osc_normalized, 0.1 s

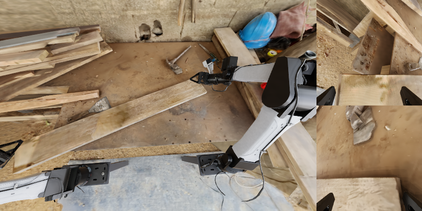R 478 -290 42, 48 62 -62, 29 -78 -56, 95. L 131 621 50, 80 -13 -59, 29 -77 57, 93. Camera 57 -3 563, 43 -5 -90, -7 -100 3

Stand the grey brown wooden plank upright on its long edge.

[0.009, -0.023, 0.007, -0.031, -0.022, -0.022, -1.00, 0.005, -0.002, 0.012, 0.068, -0.008, -0.008, -1.00]
